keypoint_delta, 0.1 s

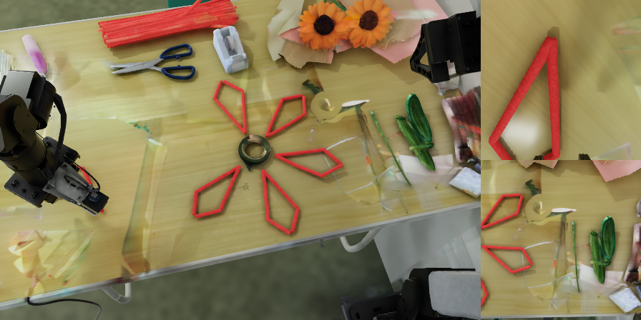R 286 394 358, -9 88 46, 98 -1 22, 92. L -291 656 274, -1 100 4, -46 3 -89, 23. Camera 703, 3 89 46, 100 -3 0

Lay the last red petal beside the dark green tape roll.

R500500500496500499504500501 L499523506503499494499502486
